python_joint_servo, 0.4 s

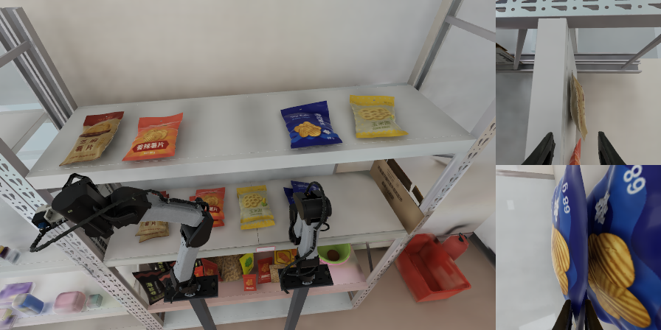R joints 2 99 5 70 21 99, 319 -278 52, 87 -33 -37, -35 13 -93, 15. L joints 115 68 112 -56 79 -80, 86 441 571, 82 57 -4, 2 4 100, 45. Camera -421 8 1068, 72 -4 -69, -9 -100 -3
right.servo_j([0.038, 1.724, 0.091, 1.220, 0.373, 1.725])
right.gripper.move(0.015)
left.servo_j([1.998, 1.187, 1.963, -0.979, 1.385, -1.390])
left.gripper.move(0.045)

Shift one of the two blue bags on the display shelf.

right.servo_j([-0.026, 1.500, 0.050, 0.985, 0.227, 1.679])
right.gripper.move(0.013)
